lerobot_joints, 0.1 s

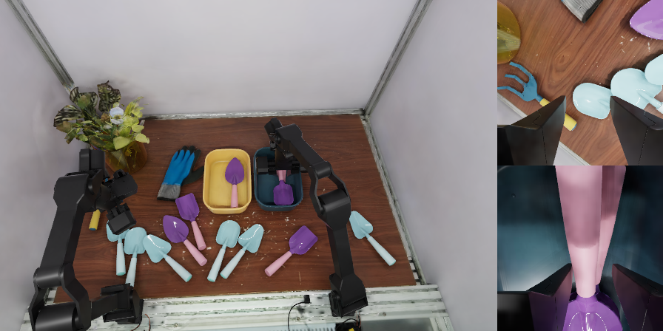R joints 19 134 113 -68 5 20, 435 -172 36, 4 -7 -100, -2 -100 7, 34. L joints 6 74 68 -66 0 63, 268 338 175, 30 4 -95, -80 -53 -27, 37. Camera -111 -21 967, 53 -3 -84, -3 -100 1
{"right_j1.pos": 18.9, "right_j2.pos": 133.7, "right_j3.pos": 112.6, "right_j4.pos": -68.0, "right_j5.pos": 4.6, "right_j6.pos": 19.9, "right_grip.pos": 40, "left_j1.pos": 6.2, "left_j2.pos": 74.1, "left_j3.pos": 67.9, "left_j4.pos": -66.4, "left_j5.pos": -0.4, "left_j6.pos": 63.5, "left_grip.pos": 43}

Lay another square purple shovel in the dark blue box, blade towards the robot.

{"right_j1.pos": 19.1, "right_j2.pos": 132.3, "right_j3.pos": 113.5, "right_j4.pos": -70.1, "right_j5.pos": 4.5, "right_j6.pos": 19.4, "right_grip.pos": 40, "left_j1.pos": 6.2, "left_j2.pos": 74.1, "left_j3.pos": 67.9, "left_j4.pos": -66.4, "left_j5.pos": -0.4, "left_j6.pos": 63.5, "left_grip.pos": 43}
